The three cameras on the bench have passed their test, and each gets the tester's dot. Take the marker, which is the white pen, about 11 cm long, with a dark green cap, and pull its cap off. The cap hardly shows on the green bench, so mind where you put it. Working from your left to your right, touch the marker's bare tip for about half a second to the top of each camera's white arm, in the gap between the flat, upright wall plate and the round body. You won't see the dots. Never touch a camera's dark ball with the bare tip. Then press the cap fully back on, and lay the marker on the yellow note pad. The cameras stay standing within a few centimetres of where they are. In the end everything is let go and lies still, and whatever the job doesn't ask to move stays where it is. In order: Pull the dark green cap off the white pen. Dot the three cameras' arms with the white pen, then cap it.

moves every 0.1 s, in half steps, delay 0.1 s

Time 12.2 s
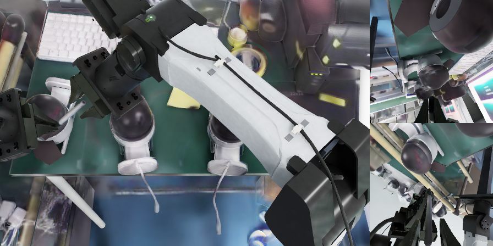C564 R462628319433573492559547435027 L449643317547580536479470593009

hold
hold
R498498500500500502474
R498498500500500502474
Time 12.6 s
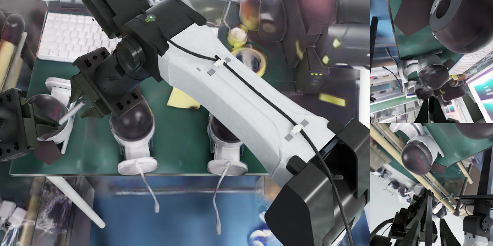C564 R462628320433574493559548435017 L449643317547580536479470593009

R500498498500500500493
R500500498500500500495
R500500498500500500495
R500500498500500500495
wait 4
R504488500502500502495 L486512497495496508492
R506478502502500504495 L474522494491494513492
R512464503505502508495 L459534489486490521492
R516448505507502511495 L445544484482486527492
R524440500507502511495 L447544484482486527492
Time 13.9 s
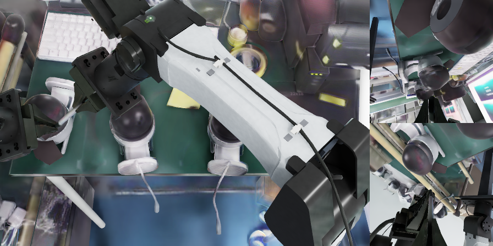C564 R462629320432573493559548435007 L449643316547581536479471593009

R534430501507502509495 L449540486484488527492
R548424498506502506495 L465528491489492519492
R560416499506500506495 L480514498493494512492
R562416507512498507495 L491498509502498504492
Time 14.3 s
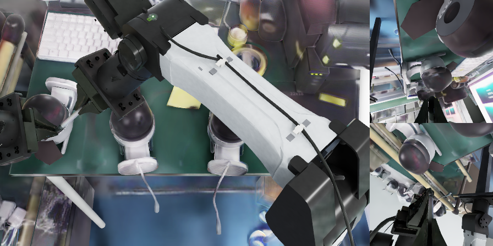C564 R465627319433574491559545433006 L448645315545583534479473594009

R543436513518492505495 L515478515509504491492
R514460533530484506495 L515478515511504491492
R494472554542480507495 L513480515509504493492
R465506586556474506495 L507484515508502497492
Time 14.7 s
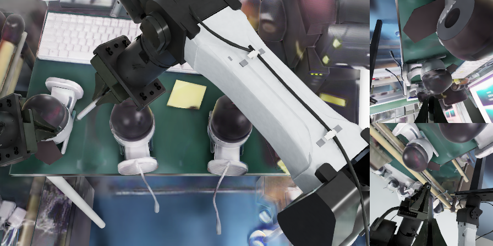C564 R471621320434574493561548437007 L448645315546582534478473594009

R444540608564472503495 L505484512508502497492
R433564615566470497495 L503486512506502498492
R431570613569468493495 L505486512506502498492
R432564597565468489495 L503488512506502498492
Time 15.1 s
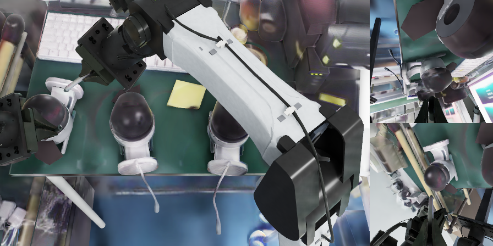C564 R460631339431572508566567465007 L449645315547581535478473594009

R439562584559470484495 L499488510
R453562559544476479495 L499490508
R463564541532480474495 L500494506
R474556522520486475495
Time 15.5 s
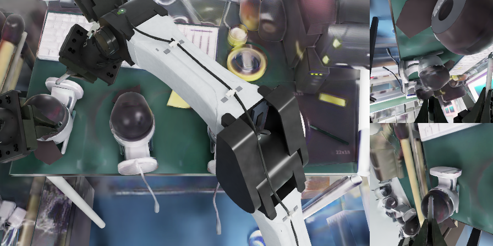C564 R451644347436575514574566487007 L449643316547580536479471593009

R485548513514490477495
R493528510511494485495
R495512514511496491495
R499498514510498497495
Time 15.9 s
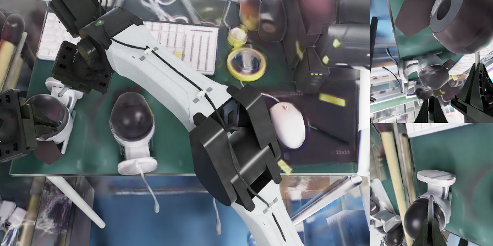C564 R448653346444582513582557492007 L449643317547580537479470593009

R499492514508498499495
R499492512506498498495
R497492512506498500495
R497492512506498500495
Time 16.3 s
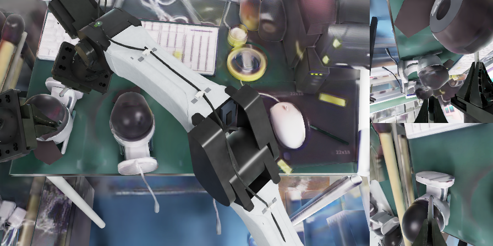C564 R448654347445582514582556493007 L449643317547580537479470593009

R497492510506498500495
R497492510506498500495
R499494508
R500496506
hold
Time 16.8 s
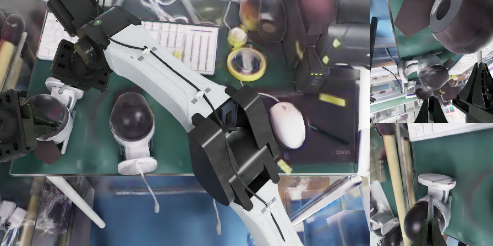C564 R448653348445582516582557495007 L449643317547580537479470593009

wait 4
R500504500500498500495
R498508502
R498520502498496498495
R498528504
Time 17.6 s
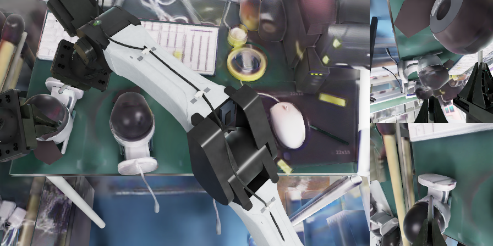C564 R448654348445582516583556496007 L449643317547580536479470593009

R500530500498496498495
R502530498498496498495
R504526496
R507530492496498496495
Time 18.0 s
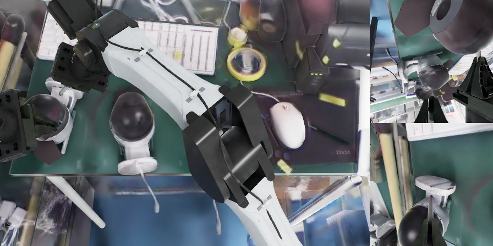C564 R447656349445582515583556498007 L449643317547580536479470593009

R509532491494498496495
R509528493494498496495
R507526492494500496495
R507524492494500498495
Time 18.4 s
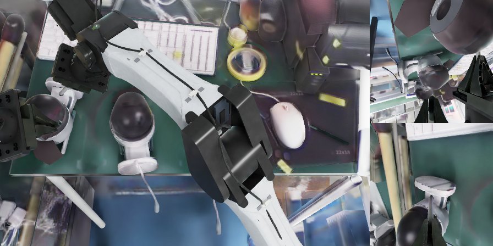C564 R447657349445582515583556499007 L449643317547580536479470593009

R507524492494500498495
R507524492494500498495
R509524493494500496495
R511522491494500496495
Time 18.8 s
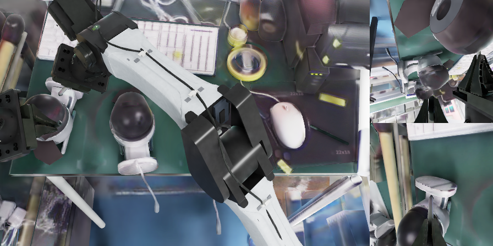C564 R447657349444582515583556499007 L449643317547580536479470593009

R509522493494500496495
R509520493494500494495
R509506493496500496495
R506490494
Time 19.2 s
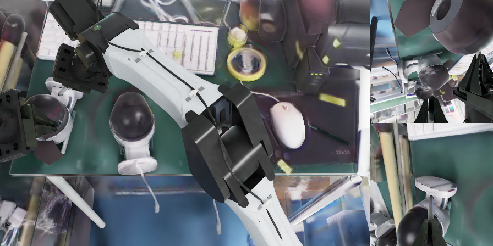C564 R447657349444581515582557499006 L449643317547580536479470593009

R508456501498500502495
R512422507501500508495
R521388508509500513495
R532356504513500515495
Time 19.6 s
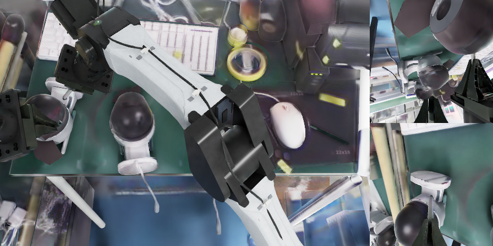C564 R450656347447584511584554496007 L449643317547580536479470593009

R555340466516494503495
R565318441520488498495
R579330412525482488495
R590366397526480476495
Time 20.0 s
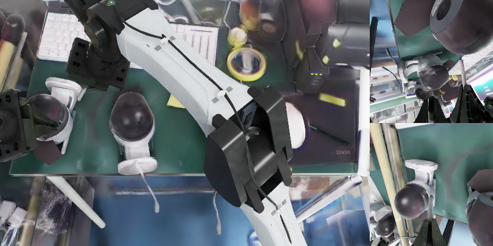C564 R461644340453588507588547496007 L449643317547580536479470593009

R597420383523478464495
R597458383521476457495
R587496406519478461495
R578516430518480469495
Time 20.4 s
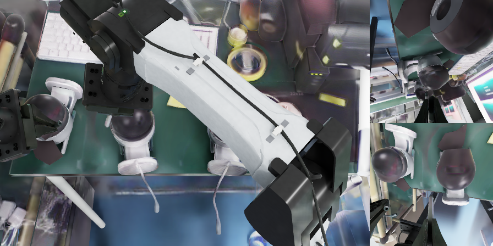C564 R476635320472596506596527509007 L449643317547580536479470593009

R555542466518486479495
R533556492517490489495
R515558509514494497495
R509552513510496499495
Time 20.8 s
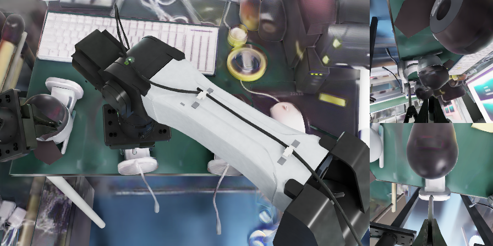C564 R485649313485599507598514517007 L449643317547580536479470593009

R505530514508498503495
R503520510506498502495
R508522505
R510524501498500496495
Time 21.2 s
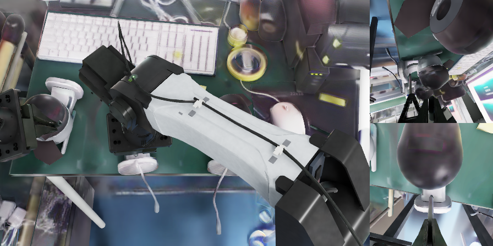C564 R484654314483598511597515520007 L449643317547580536479470593009

R512522499496502494495
R510520499496502494495
R510520497496502494495
R510520499496502494495
R510520499496502494495
R510520499496502494495
R510520499496502494495
R510520499496502494495
R510508499498502494495
R510494499
R508460495500502496495
R507428492
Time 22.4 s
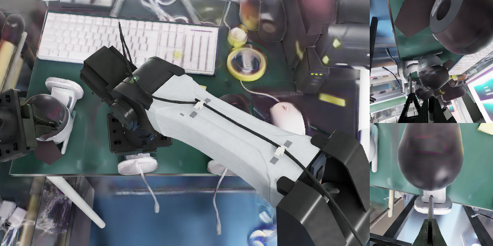C564 R485654313485598509597513520006 L449643317547580536479470593009

R517404491508502503495
R527386494511502509495
R565396491515502509495
R597404491517500511495
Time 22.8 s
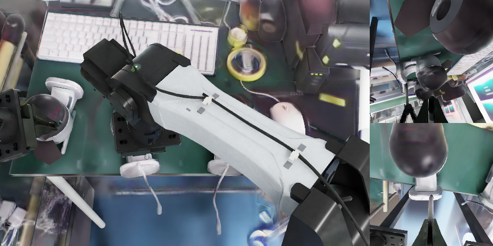C564 R491647311490599507598508519007 L449643317547580536479470593009

R631432498519500508495
R651460497516498501495
R646484501512494497495
R634494504512492495495
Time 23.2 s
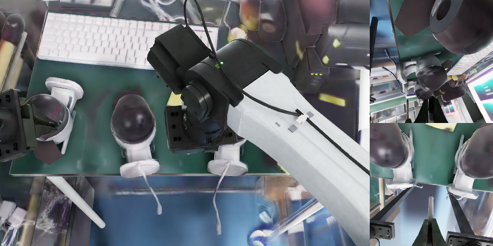C564 R513640310489599512598509515007 L449643317547580536479470593009

R600516510510488497495
R571532517512488499495
R537546519510488501495
R517552515506490500495
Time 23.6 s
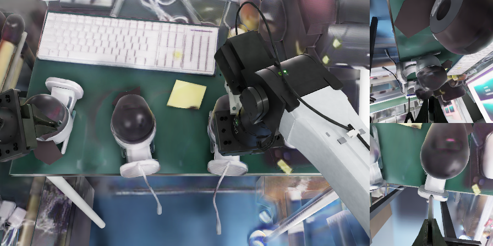C564 R530647312492599513599506516007 L449643317547580536479470593009

R505540510506492502495
R504530506502496502495
R502516504
R500510500
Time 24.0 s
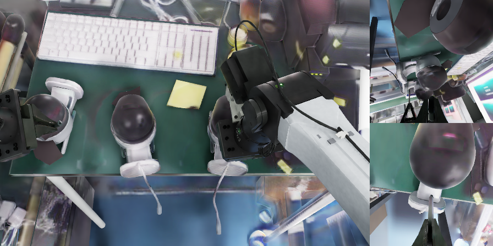C564 R532654313492599514598505519007 L449643317547580536479470593009

R502510496
R502508496
R502508496
R502508496
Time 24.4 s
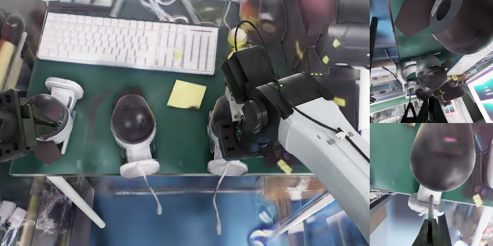C564 R532655314492598515598505520007 L449643317547580536479470593009

R502508494
R502508494
R502508494
R502508494
R500494496
R500480498
R496446494502502502495
R491414491504504504495
R464384501509512517495
R439366507512522527495
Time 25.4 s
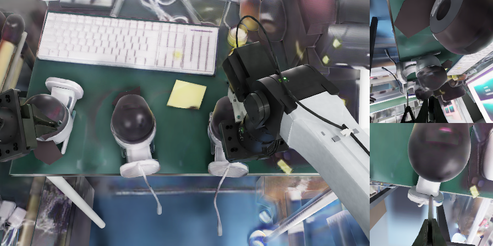C564 R533650310494599509598504519007 L449643317547580536479470593009

R403372515505540542495
R376386517496554554495
R356402519479566561495
R346406516467572566495
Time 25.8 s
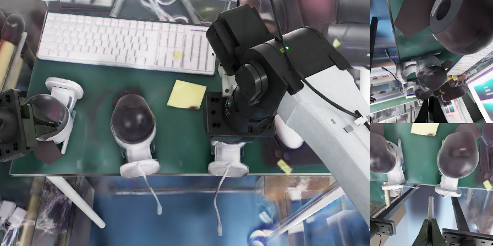C564 R519634313480597511598520504007 L449643317547580536479470593009

R340402518457574567495
R339398512449572566495
R347406508445564560495
R353414503444558554495
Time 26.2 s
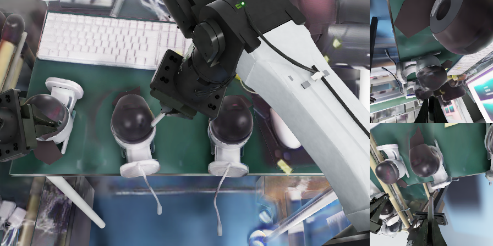C564 R495624318456590504584543466006 L449643317547580536479470593009

R374440500453544543495
R388460497461534535495
R414480495474522524495
R432492495485514517495
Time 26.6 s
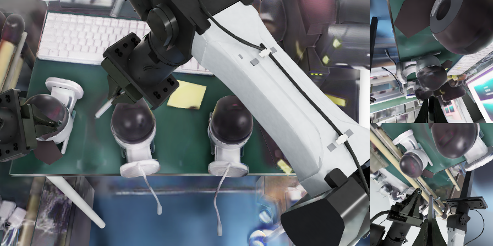C564 R476622320441581496566545440006 L449643317547580536479470593009

R454490497493508514495
R468490494495506510495
R483490493496504506495
R487488491498502506495
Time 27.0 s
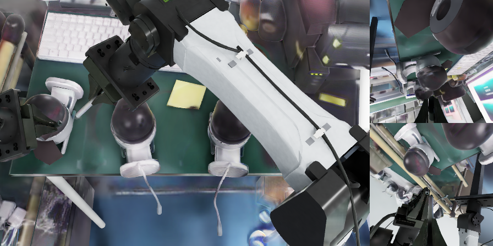C564 R469623320437578495562546436006 L449643317547580536479470593009

R489484491
R491482491
R491478491
R490478493500500506495
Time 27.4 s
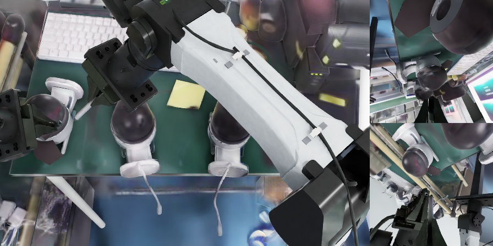C564 R469624320438578495561545435006 L449643317547580536479470593009

R492480493
R494480496
R496480500
R498482500
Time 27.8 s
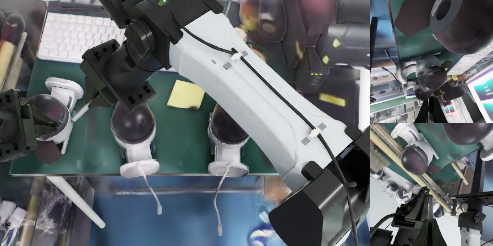C564 R468624319437577494561544434006 L449643317547580536479470593009

R498482502
R500486500
R500490500
R502494500
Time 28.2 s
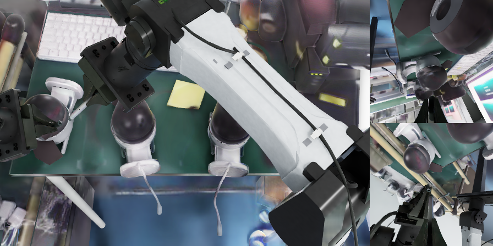C564 R468622320436576494560546435006 L449643317547580536479470593009

R502494498
R502494498
R502494498
R502496498
R502496500
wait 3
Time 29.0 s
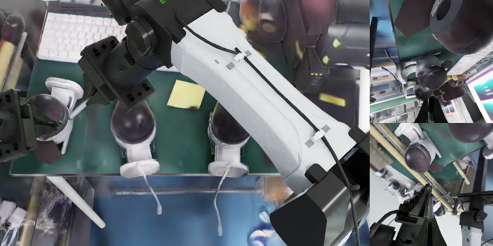C564 R468622319436576495560546435006 L449643317547580536479470593009

hold
L504496500500500496492
L510492501502502494492
L514490503503502490492
L518486503505502488492
L520484504505502486492
L520484504505502484492
L516486503505502488492
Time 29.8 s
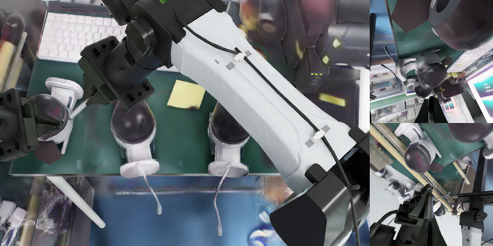C564 R468622319436576495560546435006 L450642317550578537479470593009

L512488501503502490492
L508492501503500492492
L506492500502500494492
L506494500
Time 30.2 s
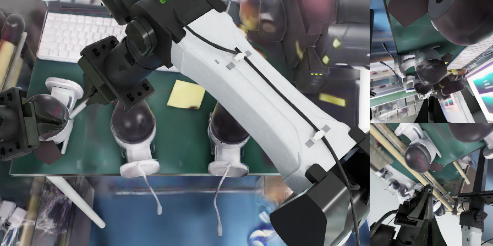C564 R468622319435576495560546435006 L451642317553576537478470593009

L506494500
L504494500
L502496500
hold
